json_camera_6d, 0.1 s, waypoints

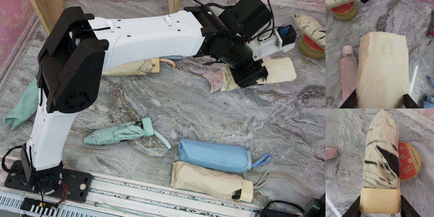R 485 -155 789, -37 -15 92, 86 -43 27, 52. L 229 -87 685, 65 25 72, 19 86 -47, 51. Camera 706, 1 -47 -88
{"right": {"position": [0.485, -0.155, 0.789], "rotation": [-0.358, -0.889, -0.284, 0.859, -0.433, 0.273], "gripper": 0.052}, "left": {"position": [0.229, -0.087, 0.685], "rotation": [0.739, -0.444, -0.507, 0.194, 0.861, -0.471], "gripper": 0.051}}

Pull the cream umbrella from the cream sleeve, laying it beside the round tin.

{"right": {"position": [0.523, -0.182, 0.776], "rotation": [-0.283, -0.909, -0.304, 0.935, -0.333, 0.125], "gripper": 0.011}, "left": {"position": [0.251, -0.075, 0.706], "rotation": [0.758, -0.462, -0.460, 0.241, 0.854, -0.460], "gripper": 0.012}}
